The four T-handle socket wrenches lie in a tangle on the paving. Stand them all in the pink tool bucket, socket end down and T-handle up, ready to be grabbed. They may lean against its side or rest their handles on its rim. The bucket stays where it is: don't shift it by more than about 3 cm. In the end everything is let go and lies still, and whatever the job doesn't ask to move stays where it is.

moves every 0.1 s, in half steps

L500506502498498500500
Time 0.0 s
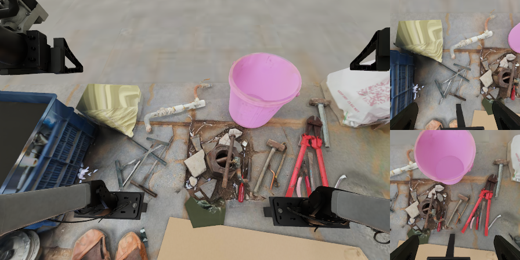C562 R595561321501587549600500496092 L420561327503587550600500496092

L499514504496496497500
L498540514491490495495
L499562524485482490495
L500596534477472487490
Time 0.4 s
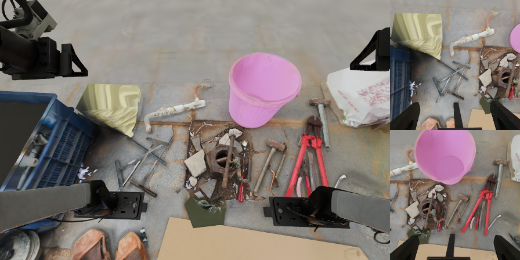C562 R595561321501587549600500496092 L420569330503589545600497501086

L503618537474464484492
L505640537470454484488
L503648537468448484492
L504654535467446488488
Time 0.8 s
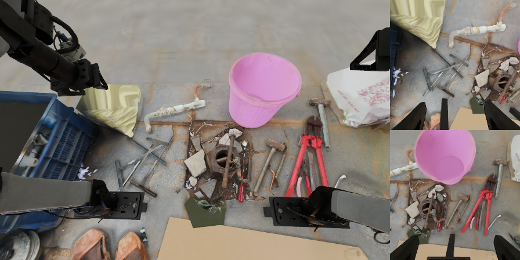C562 R595561321501587549600500496092 L420592337502595530597491522070

L504656533469444490491
L504654529473442492488
L505654527473442492492
L505654525474442495492
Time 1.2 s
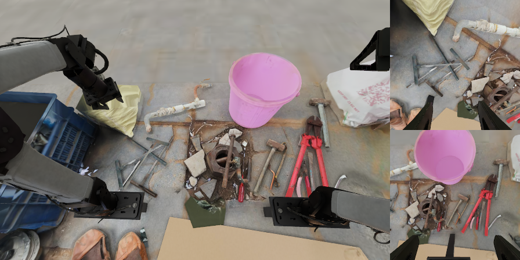C562 R595561321501587549600500496092 L421616343501599517589491545056

L505658523476444497495
L506658519480444497500
L506658517480444499500
L506656515482444500500
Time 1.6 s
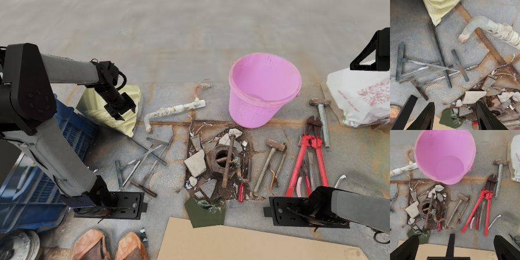C562 R595561321501587549600500496092 L422647348500600504572497570052

L508656519486444500500
L507644527492446501500
L506634533496448501500
L504610529500456502500
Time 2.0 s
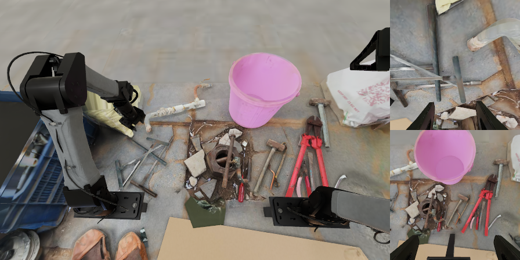C562 R595561321501587549600500496092 L423673350501600497552502585052

L505590523500462500500
L504556519502472500500
L503534521504480501500
L504514519504488501500
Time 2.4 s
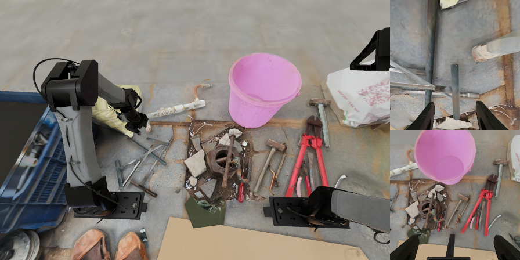C562 R595561321501587549600500496092 L423683351501600496540504592052

L504506519504494501500
L504504515
L504504513
L504504513
L504504513
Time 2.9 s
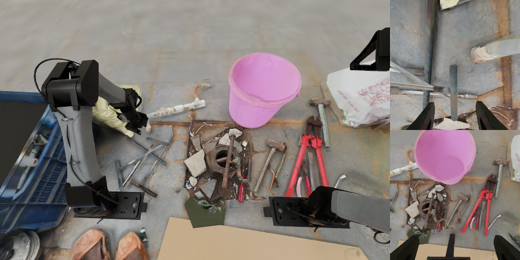C562 R595561321501587549600500496092 L423683351501600496539503592052

L504504513
L505502511
L503502508
L503502508
L503502508
L503502508
L503502508
L501502506
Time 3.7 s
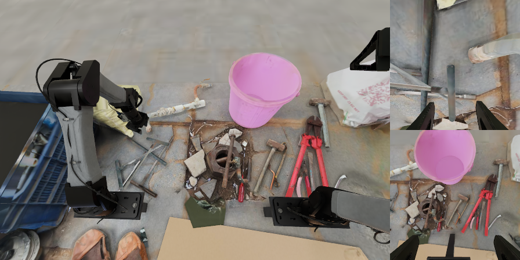C562 R595561321501587549600500496092 L423683352501600497539502592052

L499502504
hold
hold
L500508500
L500512498
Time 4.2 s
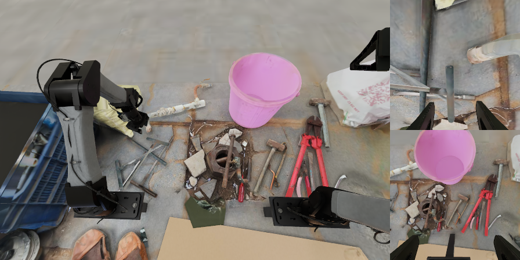C562 R595561321501587549600500496092 L423684353501600498538502592052

L501534490
L502552484
L503568474
L504574468494498499500
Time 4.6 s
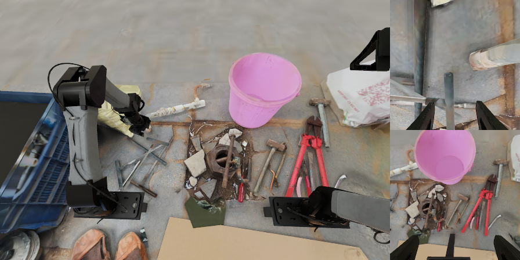C562 R595561321501587549600500496092 L424693352501600499538501592052

L503568474
L502560482
L503548494
L502542500
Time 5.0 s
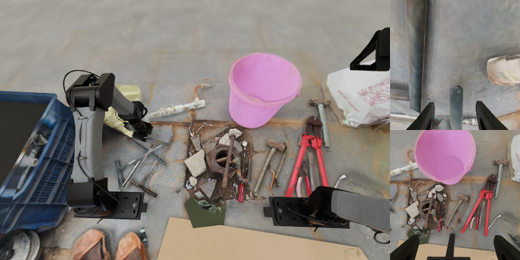C562 R595561321501587549600500496092 L424704349501600497538502593052

L502534500
L502530498
L503524496
L502520498
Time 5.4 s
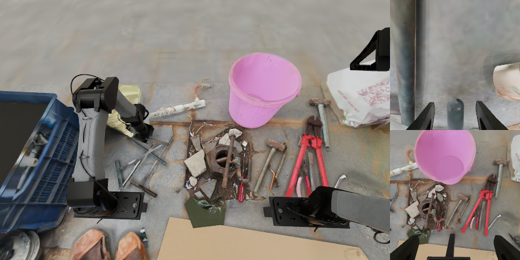C562 R595561321501587549600500496092 L424709349501600497538502593052

L502512498
L500508498
hold
hold
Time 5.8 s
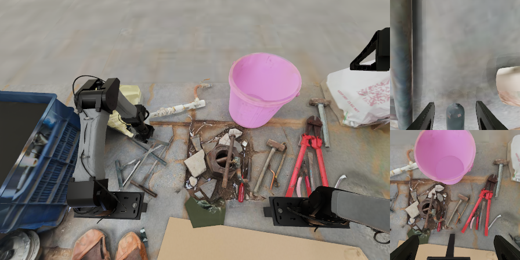C562 R595561321501587549600500496092 L424710349501600497538502593052

hold
hold
L500502498500500500460
L500500498500500500460
L500500498498500500470
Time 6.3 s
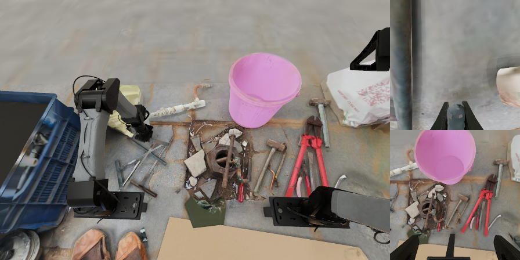C562 R595561321501587549600500496092 L424710349501600497538502593018

L500500498498500500482
L500500498500500500482
L500500498500500500482
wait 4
L500498498
L501496496
L501484496
L501474494
L501452492
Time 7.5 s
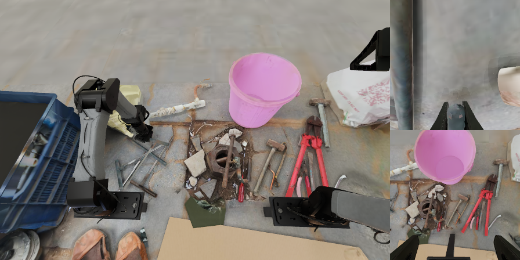C562 R595561321501587549600500496092 L424710348501600497537503593018

L501428492
L505394511506502501490
L509368527512504500490
L525352542520506499490
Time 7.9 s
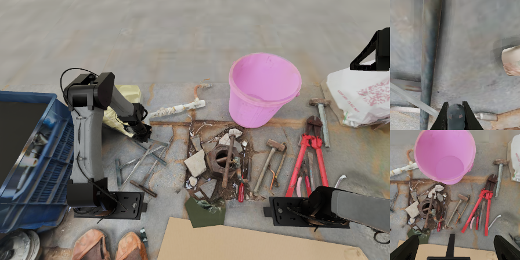C562 R595561321501587549600500496092 L425699345501600496538504592018

L539348541525508497490
L562348538529512496490
L578346536531514494490
L590344538537516493490
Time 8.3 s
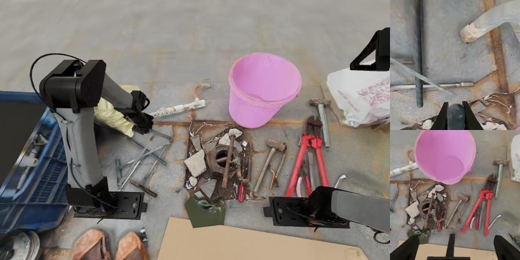C562 R595561321501587549600500496092 L435678349502600509546491589018

L594342540541516491490
L596340537544516488490
L596340537546516486490
L595340531548516486490
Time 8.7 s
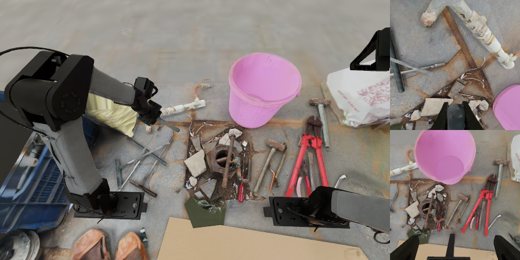C562 R595561321501587549600500496092 L451656354508595531554470578018

L595340527550518484490
L594338520551518482490
L590338518553516483490
R494498503500496502500 L589336516555516483490
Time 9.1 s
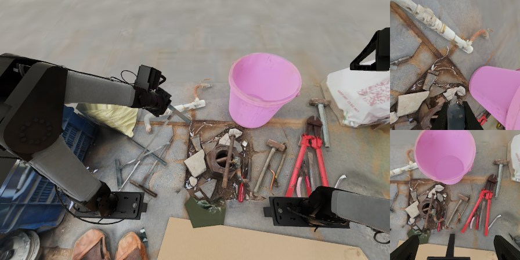C562 R595561321501587549600500496092 L468633358522582553559446560018

R487498504502494502500 L587336511557516483490
R462492515505480507500 L586334507557516481490
R434484524509468511500 L584332505557516481490
R396474537514448518493 L580330502557514479490
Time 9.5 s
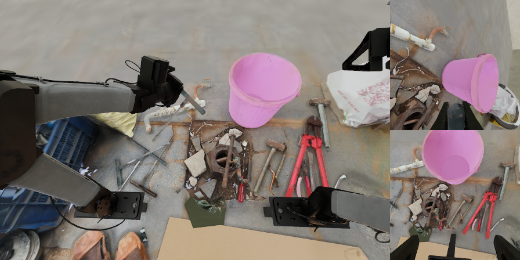C562 R589561323494587548600503506091 L485611360536560571557425534018

R371464548519436523493 L579328498559514479490
R348450553525424527491 L579322496561516480490
R334442551526418530494 L579316494563516480490
R333442545528418530492 L580308492565514480490
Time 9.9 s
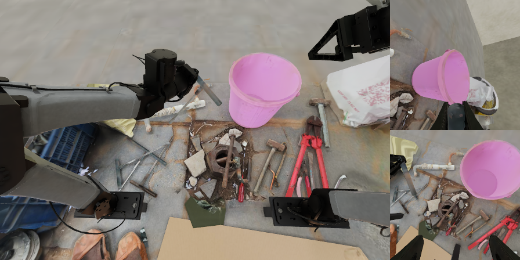C562 R566557331466581548589513543080 L500592359550534580550413506018

R336444537528420530495 L580294492567514479490
R362448524525432525495 L574298491567512479490
R383452517523442521500 L568314491563510480490
R420458510520460517500 L554354491552508485490
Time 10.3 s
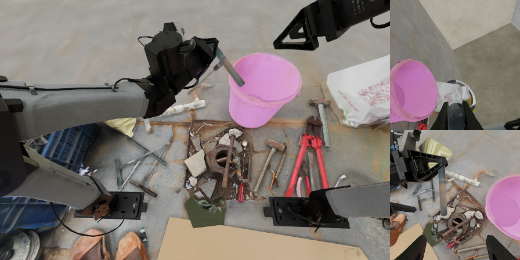C562 R546553336443572539569516571074 L514565357559500581536411473018

R445464505516472514500 L544388490542504489490
R467470502511484509500 L525416493531502494490
R478472501509488507500 L515426494525500495490
R484474502509492507500 L503434496519498494490
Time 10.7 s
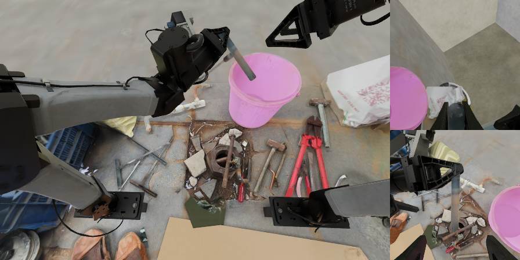C562 R542552336438569537563516576074 L520560356561490579533413463018

R486476500507492505500 L499440496517498494490
R488478500507494505500 L496444497515498496490
R488478500507494505500 L496446497513500496490
R488480500505494505500 L496446497513500496490
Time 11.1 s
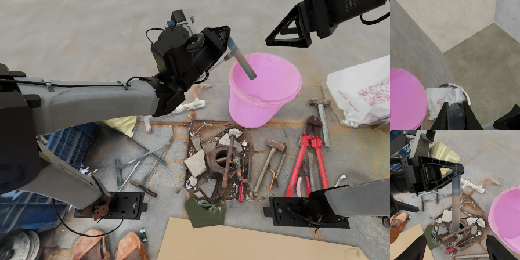C562 R542552336438569537563515576074 L520559356561489579534414462018

R488480500507494505500 L496446497513500496490
R488480500507494505500 L496446497513498496490
R488480500505494505500 L496446497513498494490
R488480500505494505500 L496446497513500494490
R488480500505494505500 L496446497513500496490
R488480498505494505500 L496446497513500494490
R488480498505494505500 L496444497513498494490
R488480498505494505500 L494446497513498494490
R488480498505494507500 L496444497513500494490
R488480498505494507500 L497444496513500494490
R490484499505496505500 L496444497513500494490
R492484499506496503500 L496444497513500494490
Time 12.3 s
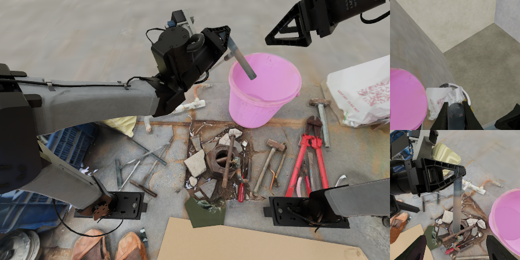C562 R542551336437568537562516577074 L520559357561489579534414462018

R492486499506498503500 L496444497513500494490
R492484499506498503500 L494444497513498494490
R494486499506498503500 L494444497513498494490
R494486499 L494452497511498495490
R494486499 L495460495508500497490
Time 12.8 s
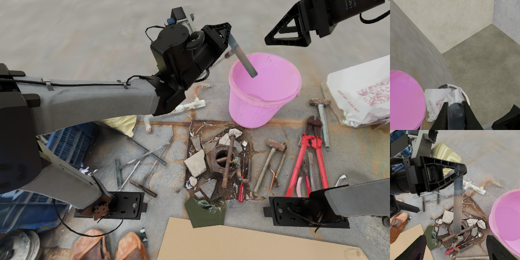C562 R541551336437568537562516577074 L520557357560487579533414461018

R494486499 L495460495508500497490
R494486499 L495460495508500497490
R494486499 L495460495508500497490
R494486499 L495460495509500495490
R496486499 L494462497509498495490
R496488499 L495466495506498497490
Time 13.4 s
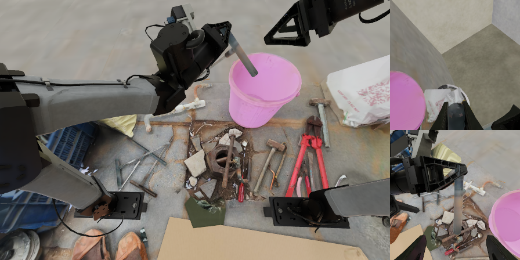C562 R541551336436568537561515578074 L520556357560487579533414460018

R498488500 L495466495506500497490
R498488498 L495466495506500497490
R498488498 L495468495506500497490
R498488498 L495468495506500497490
R494494501 L493468495506500497490
R492500503 L493468495506500497490
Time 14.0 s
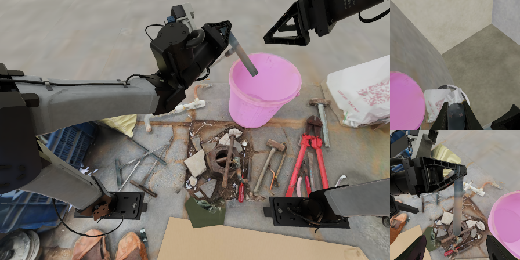C562 R541551337436567537561515578074 L520556357560487579533415460018

R483522510499500504500 L493468495506498497490
R476548515494502503500 L493468495506498497490
R468570516488504502500 L493468495506500497490
R463576517488506502500 L495468495506500497490
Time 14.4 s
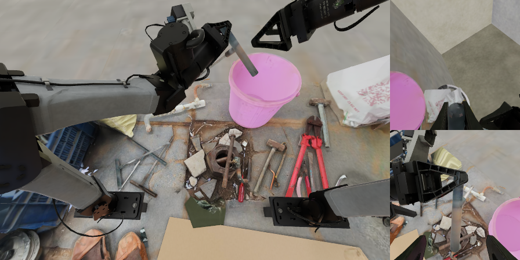C562 R535556341434564538559514579074 L520556357560487579533415460018

R463572519488508500500 L495468495506500497490
R465568518488508498500 L493468495506500497490
R472560516488508498500 L493468495506500497490
R480560516488508496500 L493468495506498497490
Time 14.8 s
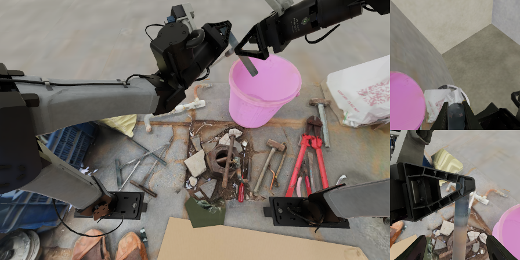C562 R528562344433563538559515579074 L520556357560487579533415460018

R490554513486508496500 L493468495506498497490
R495546509489506494500 L493468495506500497490
R501536506491506495500 L495468495507500495490
R501532504492504497500 L495468495506500497490
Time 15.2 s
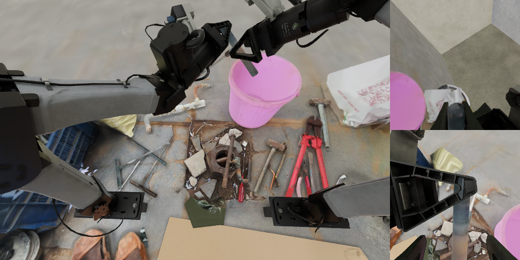C562 R527564345433564538560516578074 L520556357560487579533415460018

R503532504492504497460 L493468495506500497490
R504532503490504497460 L495468495507500495490
R504530503490504497460 L493468495507500495490
R504528503492504497465 L493468495504500497490
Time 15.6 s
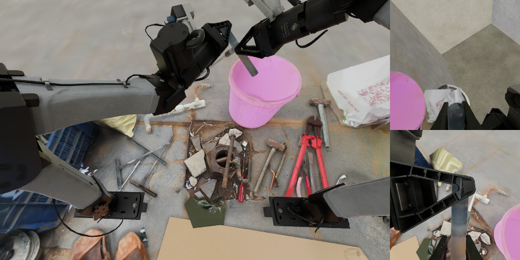C562 R527565346434564539561516578021 L520556357560487578533415460018

R504528503492504497477 L493470495504498497490
R500528498490502497482 L493468495507498495490
R500528498490502497482 L493468495507500495490
R500528498490502497482 L495468495506500497490
R500528498490502497490 L495468495506500497526
R500528498490502497490 L493468495507500495526
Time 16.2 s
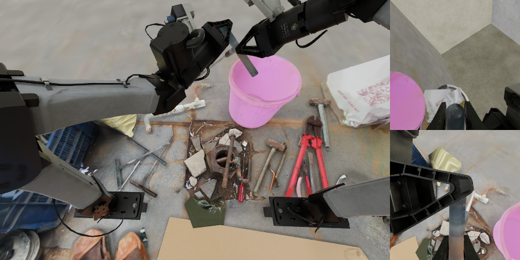C562 R527566346435565539562516577019 L520555357560485578533415459033

R500526498492502497490 L493470495504500497519
R500518498494502499490 L493484495
R500518498 L492484497
R500514498 L493480495
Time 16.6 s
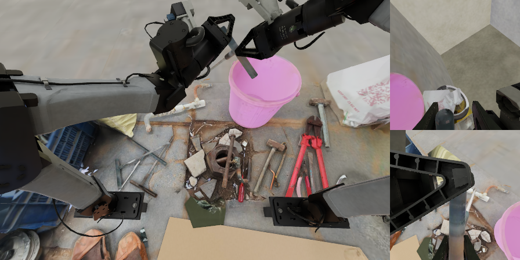C562 R527567346435566538562517577019 L520555357560485578533415459043

R500514498 L489480491
R500514498 L484482486
R500514498 L470490470504498501500
R500512498 L455498456504500503500
R504506501 L431520445502500512500
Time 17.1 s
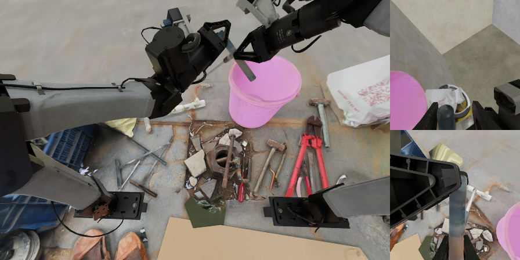C562 R526569345435567536561518577019 L517557354560487579534415460043

R507500505 L417540441501500524500
R511496508 L406584449497502542500
R513492508502504498490 L398626464493502558500
R530486516501510496490 L394658474489506569500
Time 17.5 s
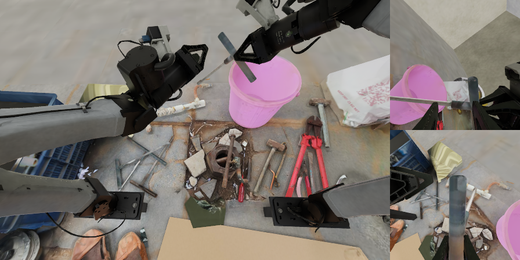C562 R527570345436568536562518576019 L501570347560504580552422465043

R548480522499516492490 L394668474488510575500
R578468538502528488490 L393664470488516577495
R600450553506536483490 L392662466490520577495
R620440554509542479490 L390656461490524575500
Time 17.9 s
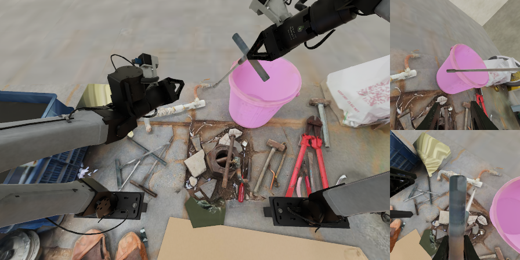C562 R539570348448576539574518565019 L482598345553537576578445472039

R630442553509546477490 L389658457488528575500
R633450544507546477490 L387656453486532573500
R632456537505544476490 L386654449485536571500
R613462529507538479490 L382662444479540570500
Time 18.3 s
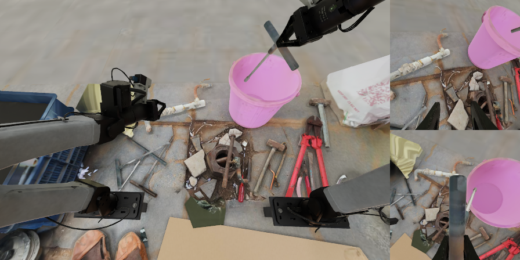C562 R558567353467582547588509546019 L462621341541562566591474468039

R596464525507532481490 L379668436475542571500
R566466517508522485490 L380660432473548567500
R549468514507516491490 L378656428469550565500
R531470510509510493490 L375650421466554558500
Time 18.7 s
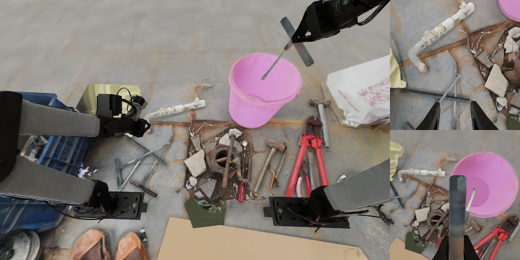C562 R567566355478584549593503537019 L440646334526584547590498456039

R523470509508506497490 L373644421464558556500
R517470508508504497490 L370634427465562552500
R515470508510504497490 L368626432466564548500
R515472508510504497490 L372620429462564541500
